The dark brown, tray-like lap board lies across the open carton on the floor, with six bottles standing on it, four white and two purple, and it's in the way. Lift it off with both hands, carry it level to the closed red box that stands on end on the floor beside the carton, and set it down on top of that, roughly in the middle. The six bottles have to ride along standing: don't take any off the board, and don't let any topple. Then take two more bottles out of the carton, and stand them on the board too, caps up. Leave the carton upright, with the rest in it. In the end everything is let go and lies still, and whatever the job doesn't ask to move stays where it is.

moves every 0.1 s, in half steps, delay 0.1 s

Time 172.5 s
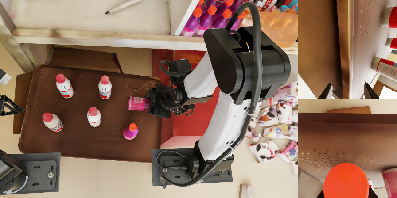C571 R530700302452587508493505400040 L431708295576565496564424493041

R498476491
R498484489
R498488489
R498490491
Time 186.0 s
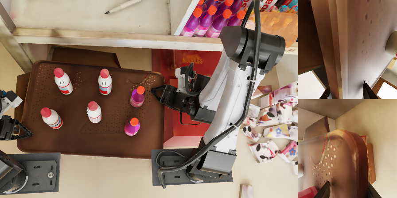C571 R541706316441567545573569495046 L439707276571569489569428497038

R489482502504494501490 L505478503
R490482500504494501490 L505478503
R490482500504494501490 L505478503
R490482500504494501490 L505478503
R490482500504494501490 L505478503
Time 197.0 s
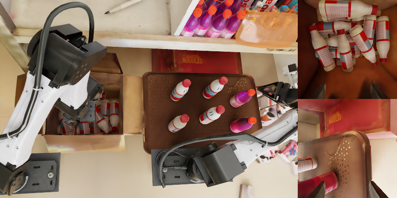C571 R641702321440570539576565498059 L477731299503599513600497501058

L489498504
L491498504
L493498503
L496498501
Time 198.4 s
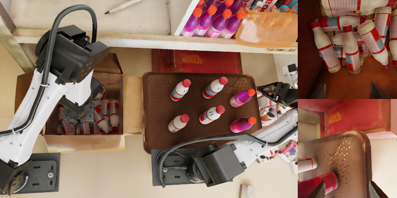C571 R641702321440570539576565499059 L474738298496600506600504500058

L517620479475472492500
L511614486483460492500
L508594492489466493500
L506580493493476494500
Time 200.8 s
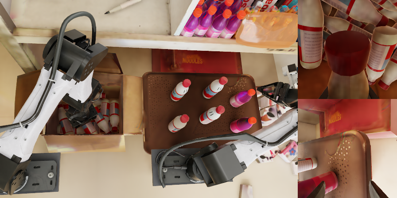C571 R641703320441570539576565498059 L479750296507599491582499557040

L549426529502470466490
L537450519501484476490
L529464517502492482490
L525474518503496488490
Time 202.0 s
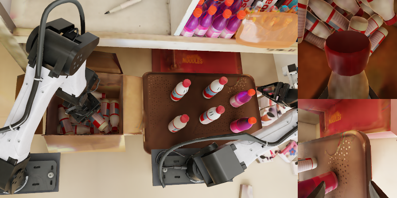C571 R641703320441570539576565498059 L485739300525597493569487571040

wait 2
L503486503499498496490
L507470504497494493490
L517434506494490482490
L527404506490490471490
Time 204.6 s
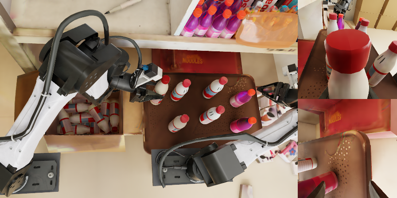C571 R641703320441570539576565498059 L543686309596523487490484402040

L511566480515512497490
L510548484509510498490
L510528484506508499490
L510524484504508499490
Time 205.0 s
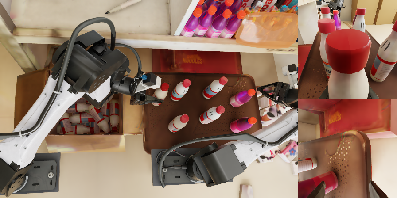C571 R641703320441570539576565498059 L545694309597520484484498401040

L508524483502506500490
L508524483500506500490
L508524483500506500490
L508524483500506500490
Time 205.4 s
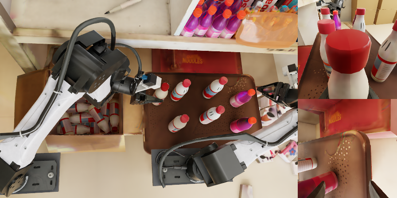C571 R641703320441570539576565498059 L545694309597520484484499401040

L505522485
L502512490
L500502498
L500500500
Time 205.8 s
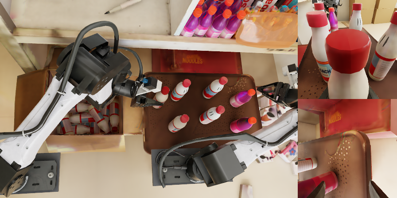C571 R641703320441570539576565498059 L546697307596520482482499402040

hold
R499492496493506505500 L500502500500500500523
R495484493486512507500 L500502500500500500523
R489456485470526516500 L500500500500500500521
R484432478454540521500 L498504500
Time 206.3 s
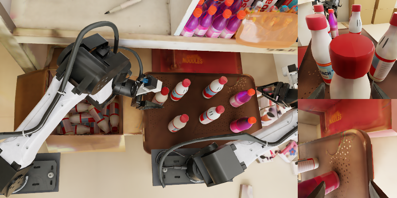C571 R640702320440570538574567493059 L546696307596519481481500402061

R476404470437552523500 L498504498
R465386463425562524500 L498504498
R441386454416558520500 L494504501
R417394449413552515500 L487502501
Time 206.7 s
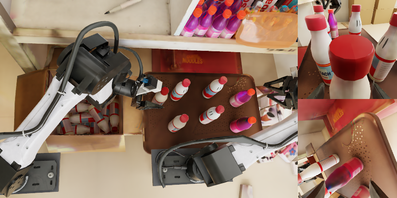C571 R636685315441574533560567457059 L546696307596519481481500402062

R384416451417534512500 L470500504
R365432453422522509500 L456496506
R352450455435510506500 L424492512497498503500
R350460456444502502500 L403482523497494503500
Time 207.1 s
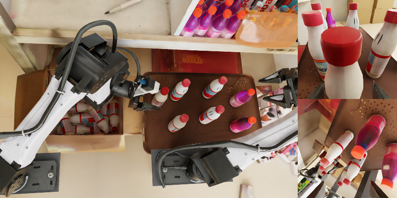C571 R616669309439579512548548426059 L542698306596520480480499402062

R350470458457494499500 L377474526494486507500
R353476463466486496500 L367462528494478509500
R350482464478478497500 L351466524486464515500
R350488466484472497500 L340478519479454522500
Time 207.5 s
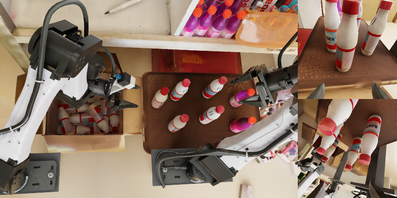C571 R589662303439579492553533422059 L521699308596527488492486401062

R348496466494462499500 L334488516471442528500
R345504467502454502500 L332496520472434535500
R343514471511442507500 L328502519472428541500
R342520473514434509500 L322508516473426545500
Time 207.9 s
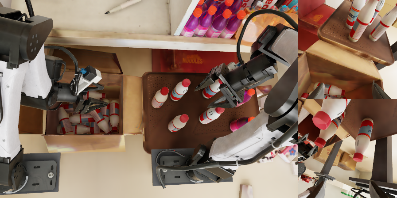C571 R562661297445580476573531439059 L494698307590542510527464411062

R345532471520424511500 L320510509477424548500
R349540470522420511500 L315512502476424550500
R355556472524416512500 L313512491476426554500
R360568475526416510500 L309510484475426556500
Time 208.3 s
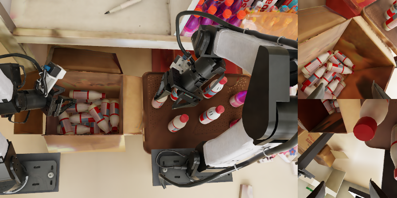C571 R539666295455583467589539478059 L469700307573561532563459434062

R376594485524420503500 L322506479480434553500
R392614488521426497500 L334504471481440549500
R413632503525434489500 L376502470483456539500
R419638525532440487500 L408500471487468532500
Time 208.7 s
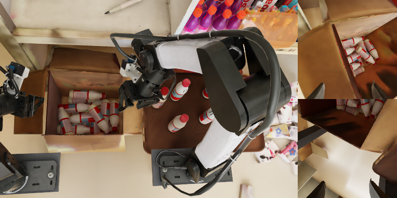C571 R513681293468588466584543532059 L440701305538581545592473471062

R428642537536446484500 L448498478491482521500
R434648538541450483500 L469498481493490513500
R440652538543456481500 L485496486494494507500
R444654539546460479500 L488494489497496505500
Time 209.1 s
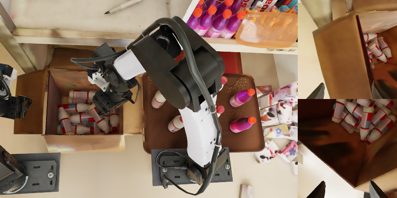C571 R497703298479595478571530563059 L433701303527585544596480480062

R453642535546466479500 L487494493499496506500
R464630533543472481500 L487492495501496506500
R482598527535480483500 L491494494499496504500
R493576521526488485500 L495498495
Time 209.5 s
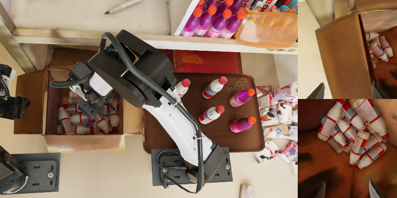C571 R485723303484599498559511580059 L432701302525586544596482481062

R505550513517492487500 L497500495
R510536510510494490500
R513528505506496491500
R512528503504496493500
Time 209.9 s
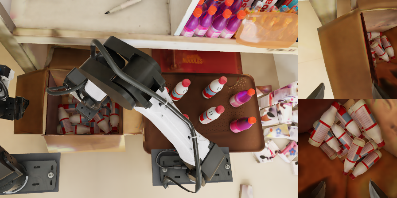C571 R484728305486599505557504582059 L431701302524586544597482482062

R510528500502496492500
R510528500502496492500
R511522498502498492500
R509512498
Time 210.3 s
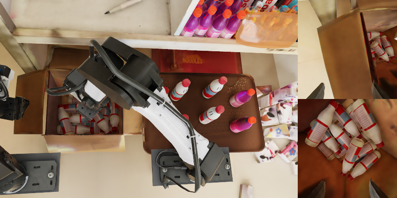C571 R484730305488599506556502583059 L431701302524587544597482482062

R502504500
hold
hold
R503502497
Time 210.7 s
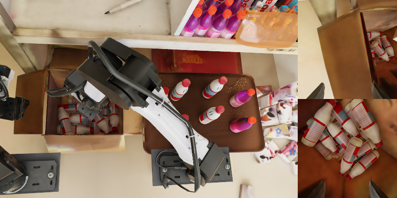C571 R485731306489599507556500583059 L431701302524587544597482482062

R503502497
R503502497
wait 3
R502516500502504500500
R504532501503508503500
R507570504509518504500
R512598509513528507500
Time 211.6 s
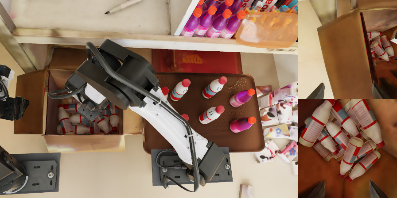C571 R485735305489599508557500582059 L431701302524587544597482482062

R521622505512546509500
R531632501508560512500
R524618501504556511500
R513598505500546508500
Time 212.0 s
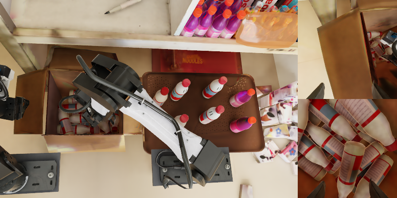C571 R489757305486598516571498570059 L431701302524587544597482482062

R497566514502532509500
R485544519504520509500
R488524516505512507500
R493514513503508505500
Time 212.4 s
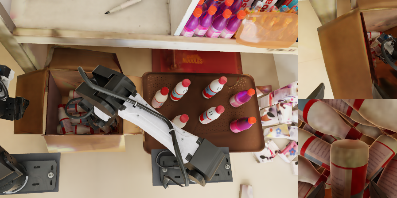C571 R490769305486597518580500560059 L431701302524587544597482482062

R496506509502506502460
R496500509502506502460
R498498508502506502461
R496498507502506502461
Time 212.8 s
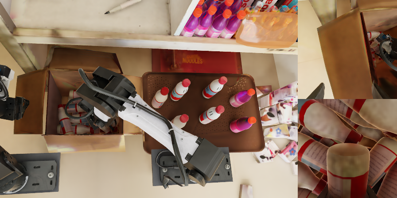C571 R489771306486597519580500559039 L431701302524587544597482482062

R498498508502506502461
R496492507
R494486507
R491464504
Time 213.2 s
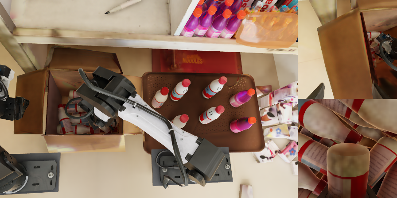C571 R489771306486597519581500558039 L431701302524587544597482482062

R487440505
R475394511505486495490
R454356522512472490490
R440334538516468493490
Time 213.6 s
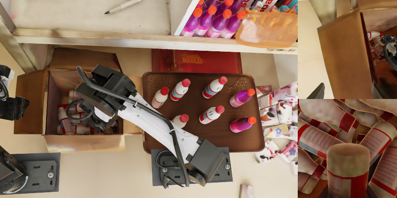C571 R493765302492599515580497559039 L431701302524587544597482482062

R442336540515470497490
R467372529511480498490
R486408517507486497490
R494446509505492497490
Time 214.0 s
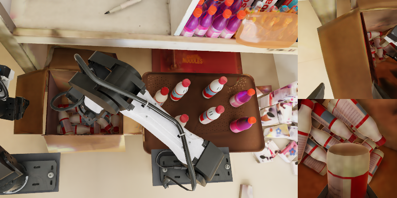C571 R486745306493598518573493568039 L431701301524587544597482482062

R494464507504494499490
R490470510506496501490
R487470511505496503490
R487470511505496503490
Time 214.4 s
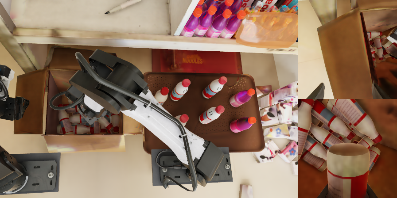C571 R487742306495598518572491569039 L431701302524587544597482482062

R487470511505496503490
R485474511505496503490
R488482510
R495492503
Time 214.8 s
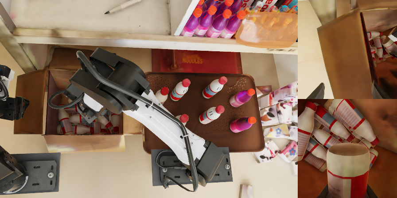C571 R486739307494598519571491570039 L431701302524586544597482482062

hold
R503502497
hold
hold
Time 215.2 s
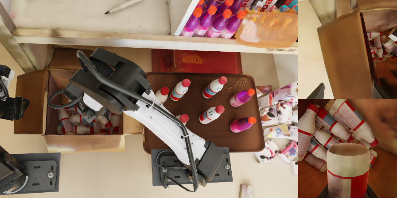C571 R486738307493598520570490571039 L431701302524586544597482482062

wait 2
R502486500496500499490
R502472498494500499490
R504432499487506501490
R503402503482512506490
R514370503475524513490
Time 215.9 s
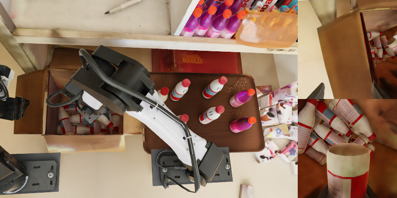C571 R488732305498599516570490571039 L431701302524586544597482482062

R525354506469536520490
R548354494462548524490
R561362483457556529490
R569376475453570537490
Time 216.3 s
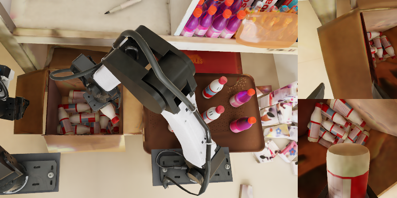C571 R493710306495600505579501562039 L431701302524586544597482482062

R568386472450580542490
R563396477448590548490
R557400484447594552490
R554402496448596558490
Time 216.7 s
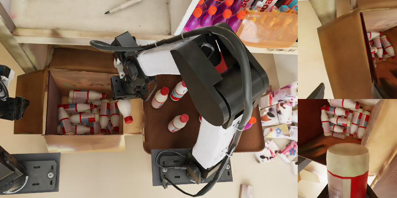C571 R510687304474596489594528517039 L431701302524586544597482482062

R551402503451594563490
R556402517458590568490
R560398526463586574490
R571404532469586575490
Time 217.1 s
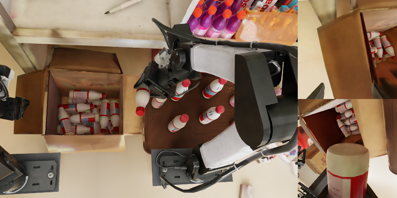C571 R525673307444583493578550462039 L431701302524586544597482482062

R577408532473586576490
R588418526471588573490
R597424524472590572490
R614434521475590564490
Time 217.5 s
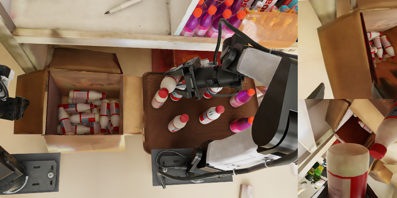C571 R543661310423562515531557424039 L431701302524586544597482482062

R626442522481592559490
R643458520491586549490
R658468519499580541490
R666482509511570525490
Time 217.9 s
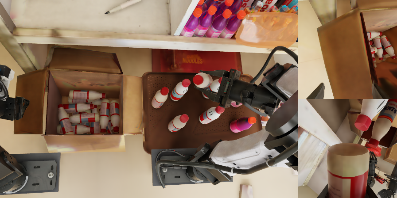C571 R565655310426548547476546415039 L431701302524586544597482482062

R670492499518562510490
R669504485522554503490
R668510472520550500490
R663522459518550504490
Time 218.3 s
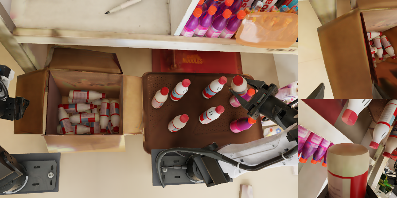C571 R592655306445543571446547430039 L431701302524586544597482482062

R659530450517552508490
R647546437515556518490
R639556429515558526490
R620574422516560540490
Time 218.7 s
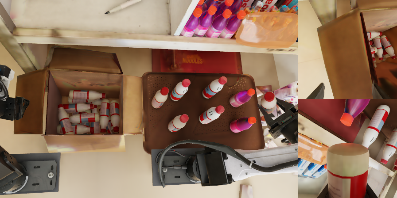C571 R614661297464541584430547447039 L431701302524586544597482482062

R608588420517562553490
R581608430519560564490
R561618440520558568490
R537612465521546560490
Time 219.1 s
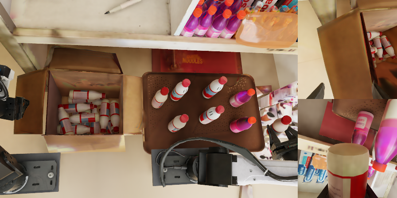C571 R632679282484531594407528475039 L431701302524586544597482482062

R527604481522538548490
R520578494520528531490
R516560500516522520490
R516538500512518511490
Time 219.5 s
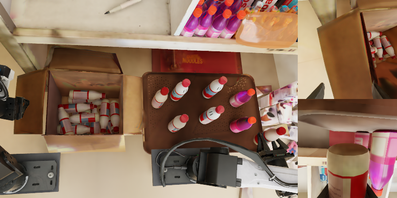C571 R633695279491523597401507489039 L431701302524586544597482482062

R515526497510516508490
R511516496510514508490
R509512498510514510490
R507510497508514510490
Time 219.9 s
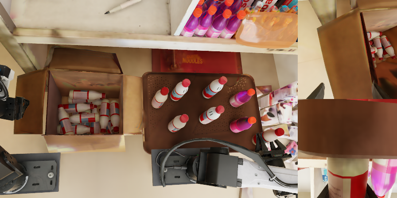C571 R635698279493522597401507491039 L431701302524586544597482482062

R507510497508512510490
R505508497510512510490
R502508498508510508490
R502504498505508503490
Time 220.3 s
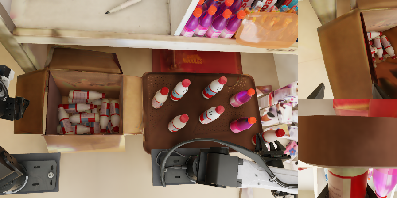C571 R635699279495520598400504494039 L431701302524586544597482482062

hold
hold
hold
hold
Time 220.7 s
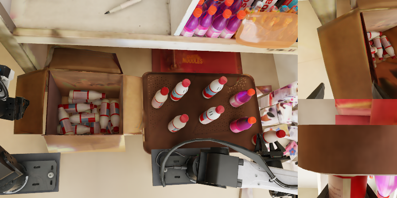C571 R636699279498518598400504497039 L431701302524586544597482482062

hold
R496502501
hold
R496502501
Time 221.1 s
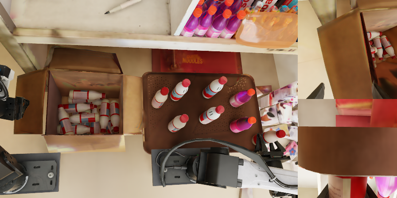C571 R636699279498518598400504497039 L431701302524586544597482482062

R496502501
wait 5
R498502500500498500524
R498502500500498500524
R500502500500498500521
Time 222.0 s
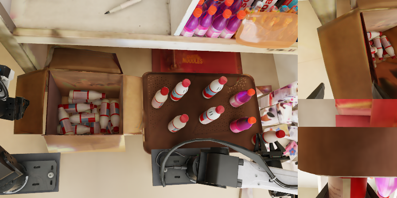C571 R635699279498518598400503498051 L431701302524586544597482482062

hold
hold
hold
hold
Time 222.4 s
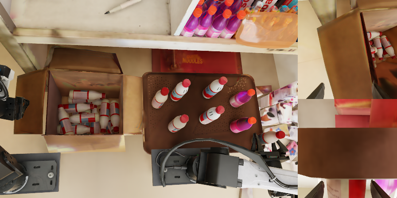C571 R635699279498518598400502498062 L431701302524586544597482482062

R499500496
R498498491
R500498480
R503498470
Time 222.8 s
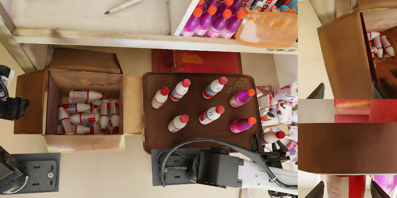C571 R635699278497518598400502497062 L431701302524586544597482482062

R503490460
R500482455497498495500
R499466457497498493500
R501456461496498491500
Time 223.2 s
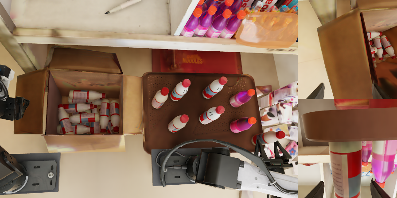C571 R635696272498517599400499498062 L431701302524586544597482482062

R505444470496496489500
R510432476495496487500
R510438482495498487500
R507450485496498489500
